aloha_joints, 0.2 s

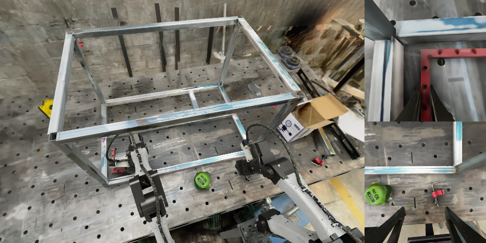R joints 4 63 54 -57 4 8, 252 -205 146, 40 -4 -91, -9 -100 0, 73. L joints 4 130 96 -49 -33 -77, 444 333 16, 6 54 -84, 99 -13 -1, 18. Camera 58 188 954, 52 -20 -83, -31 -95 3
[0.073, 2.267, 1.670, -0.855, -0.572, -1.336, 0.19, 0.065, 1.107, 0.938, -0.986, 0.067, 0.140, 0.79]

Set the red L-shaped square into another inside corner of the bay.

[0.073, 2.262, 1.678, -0.868, -0.572, -1.336, 0.00, 0.065, 1.107, 0.938, -0.986, 0.067, 0.140, 0.79]
